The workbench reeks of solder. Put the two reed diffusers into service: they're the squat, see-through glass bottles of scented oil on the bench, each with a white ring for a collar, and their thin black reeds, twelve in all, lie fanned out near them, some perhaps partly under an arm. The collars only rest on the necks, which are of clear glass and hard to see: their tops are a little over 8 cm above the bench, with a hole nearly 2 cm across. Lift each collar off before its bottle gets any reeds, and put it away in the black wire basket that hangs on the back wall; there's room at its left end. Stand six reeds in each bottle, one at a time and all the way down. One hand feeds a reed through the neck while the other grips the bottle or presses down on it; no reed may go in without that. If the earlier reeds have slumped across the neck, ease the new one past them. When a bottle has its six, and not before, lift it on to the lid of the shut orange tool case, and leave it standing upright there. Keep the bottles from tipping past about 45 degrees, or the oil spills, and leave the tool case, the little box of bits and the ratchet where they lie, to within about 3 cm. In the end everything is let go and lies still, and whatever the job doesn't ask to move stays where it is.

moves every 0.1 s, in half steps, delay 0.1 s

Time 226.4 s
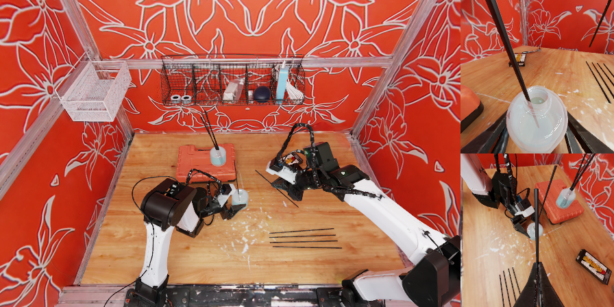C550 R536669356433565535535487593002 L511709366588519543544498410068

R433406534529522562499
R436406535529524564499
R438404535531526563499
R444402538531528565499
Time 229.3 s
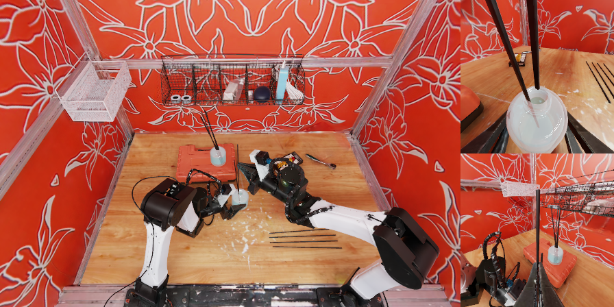C550 R506658369423501564564500577002 L511709366588519543544498410068

R499512494497498496499
R499512494495498497499
R499512494495498497499
R501512496
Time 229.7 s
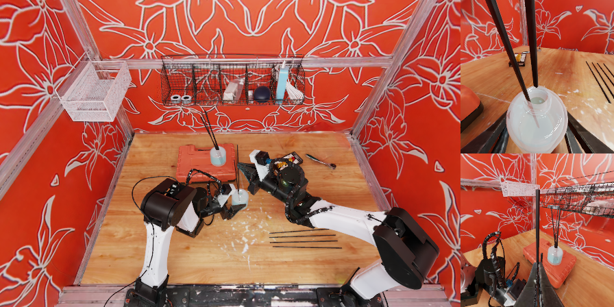C550 R506658369423501564564499577002 L511709366588519543544498410068

R501510496
R501506496
R502504498
hold
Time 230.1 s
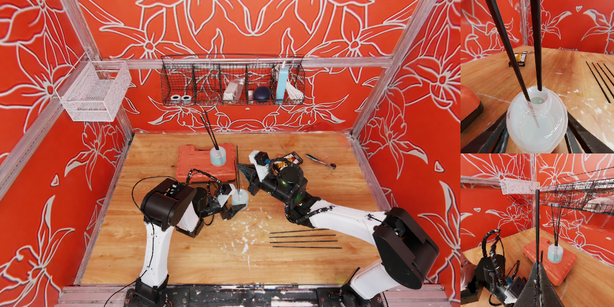C550 R506660369423503564564499577002 L511709366588519543544498410068

hold
hold
R502506498
R502514500
R500518502
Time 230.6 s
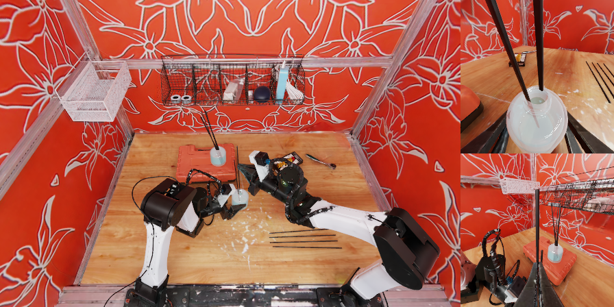C550 R507660368423504564564500577002 L511709366588519543544498410068

R498516502
R496516501
R496520503
R496526503
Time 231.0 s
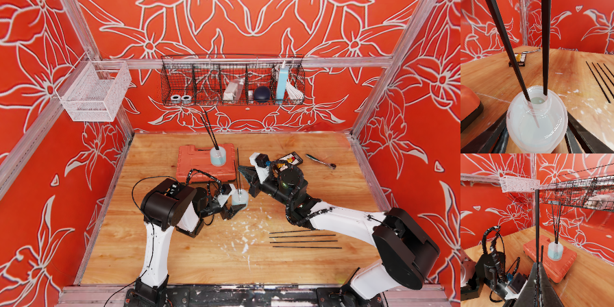C550 R507662368423504564564500577002 L511709366588519543544498410068

R495530505
R493534504
R493538505
R495530505
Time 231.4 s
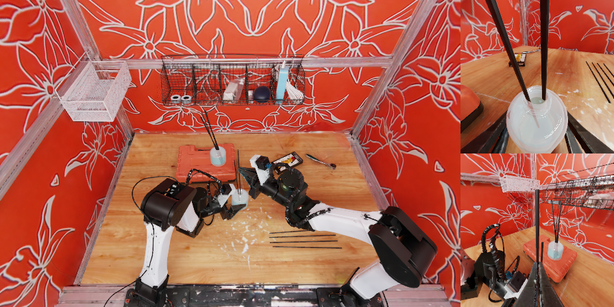C550 R507665368423504564564499577002 L511709366588519543544498410068

R495526505
R493526504
R491532506500498498499
R489534506
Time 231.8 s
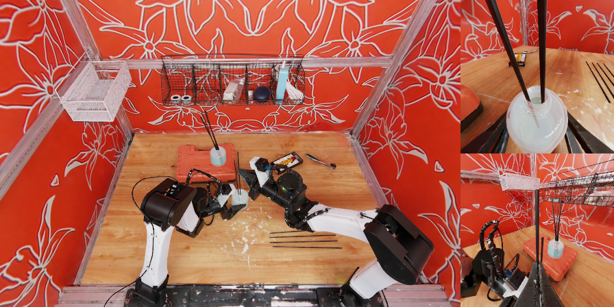C550 R507666368423503564564499577002 L511709366588519543544498410068

R491532506
R491532504500498498499
R491532504
R491532504
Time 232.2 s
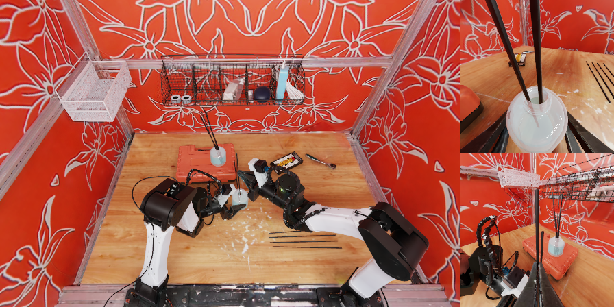C550 R507669368423505564564499577002 L511709366588519543544498410068

R491532506499500496499
R491534504
R491534504
R491536504
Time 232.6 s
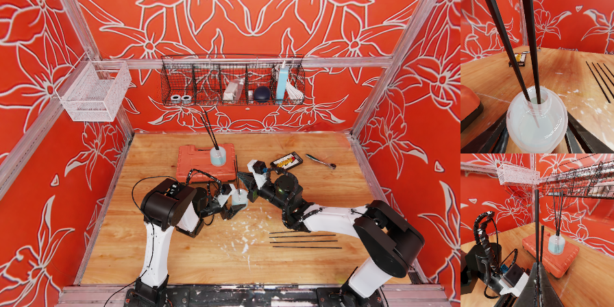C550 R506672369423506564564500577002 L511709366588519543544498410068

R489536504499500496499
R488532502
R490530500
R492530500
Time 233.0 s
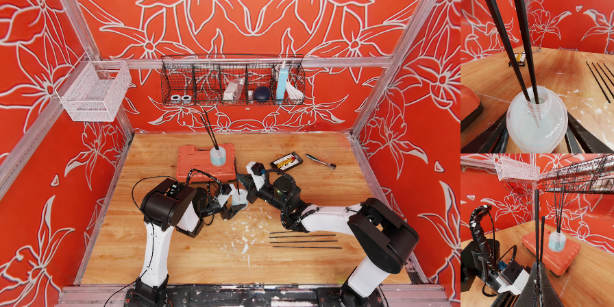C550 R506675369423507564564500577002 L511709366588519543544498410068

R494534499
R494536499
R494534499
R494528499
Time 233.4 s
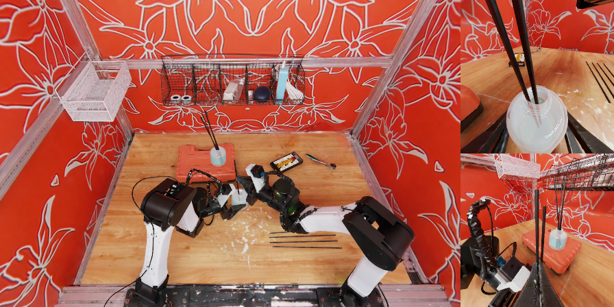C550 R506678369423508564564500577002 L511709366588519543544498410068

R494520499
R494516499
R494514501
R494518499
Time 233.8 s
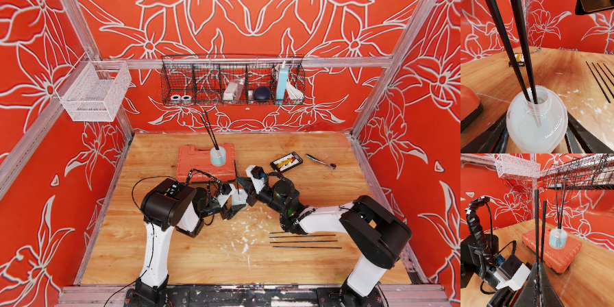C550 R506679369423507564564500577002 L511709366588519543544498410068

R494518499
R494516499
R496510499
R498504498
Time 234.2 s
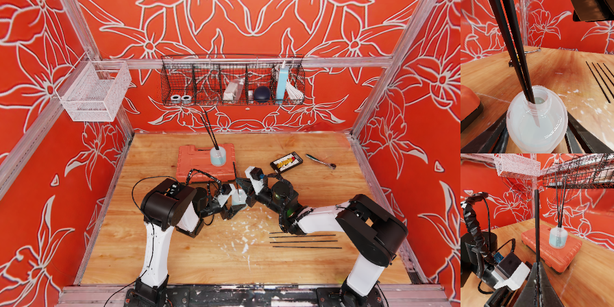C550 R506681369424507564564499577002 L511709366588519543544498410068

hold
hold
hold
hold
